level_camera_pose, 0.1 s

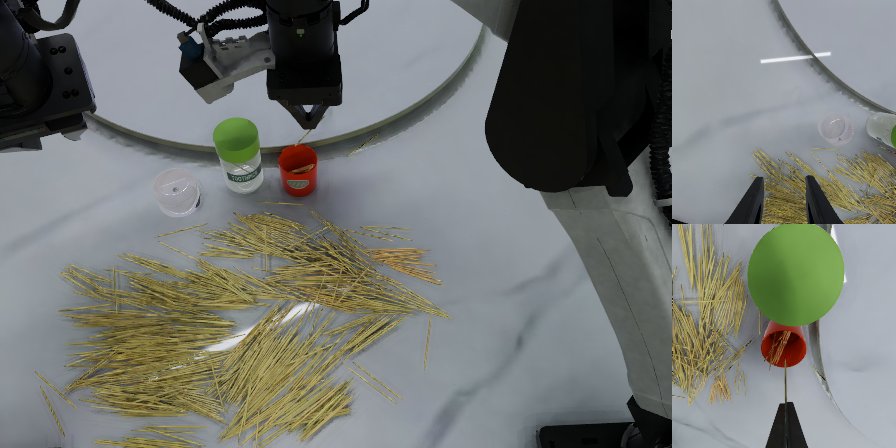R -21 422 396, 3 100 -3, -5 3 100, 0. L -247 371 326, -13 95 29, 92 1 38, 29. Camera 531, 2 85 53, 100 -2 0
R495605349503600497495503600000 L438593332487595529592501538029

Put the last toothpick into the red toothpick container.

R494612350509600498495502600000 L438593332487595530592501538030
